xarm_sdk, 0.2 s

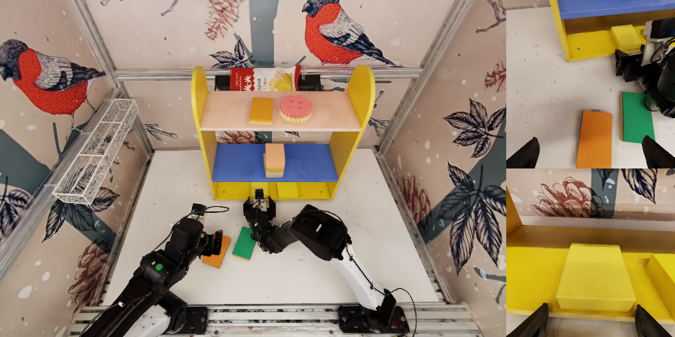R 433 36 26, 97 0 -25, 1 -100 2, 82. L 227 211 166, 74 -19 -64, -21 -98 5, 93. Camera -122 57 898, 64 0 -77, 0 -100 -1
right.set_servo_cartesian([433.0, 35.5, 25.8, 174.3, -75.5, 6.1])
right.set_gripper_position(736)
left.set_servo_cartesian([226.6, 211.4, 165.7, 176.0, -49.8, -8.8])
left.set_gripper_position(843)

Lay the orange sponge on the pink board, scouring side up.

right.set_servo_cartesian([400.5, 19.7, 68.7, 177.1, -72.5, 6.3])
right.set_gripper_position(740)
left.set_servo_cartesian([197.9, 197.6, 105.8, 176.3, -42.7, -7.3])
left.set_gripper_position(850)
